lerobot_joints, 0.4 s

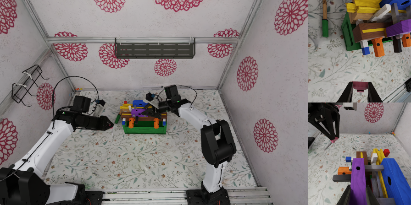R joints 22 108 82 -17 -58 -39, 378 2 214, 5 93 -36, 100 -4 3, 22. L joints -9 78 67 -52 27 -5, 303 178 200, 34 -50 -79, -27 -86 43, 25. Camera -117 -51 881, 64 0 -77, -1 -100 -1
{"right_j1.pos": 21.8, "right_j2.pos": 107.9, "right_j3.pos": 82.0, "right_j4.pos": -17.3, "right_j5.pos": -57.5, "right_j6.pos": -39.2, "right_grip.pos": 24, "left_j1.pos": -8.8, "left_j2.pos": 78.1, "left_j3.pos": 67.0, "left_j4.pos": -51.5, "left_j5.pos": 26.7, "left_j6.pos": -5.3, "left_grip.pos": 27}

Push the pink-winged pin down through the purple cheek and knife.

{"right_j1.pos": 21.8, "right_j2.pos": 107.9, "right_j3.pos": 82.0, "right_j4.pos": -17.3, "right_j5.pos": -57.5, "right_j6.pos": -39.2, "right_grip.pos": 0, "left_j1.pos": -12.6, "left_j2.pos": 78.1, "left_j3.pos": 71.3, "left_j4.pos": -37.4, "left_j5.pos": 32.2, "left_j6.pos": 5.6, "left_grip.pos": 0}
